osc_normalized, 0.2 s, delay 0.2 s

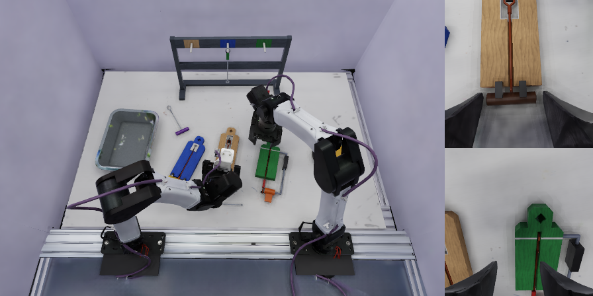R 336 -130 78, 25 -7 -97, -22 -98 2, 54. L 237 16 21, 83 -16 -54, -19 -98 0, 73. Camera -148 8 966, 46 1 -89, 0 -100 -1

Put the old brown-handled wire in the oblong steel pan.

[0.012, 0.119, -0.008, 0.016, 0.062, 0.017, -0.23, 0.000, 0.000, 0.000, 0.000, 0.000, 0.000, -0.72]
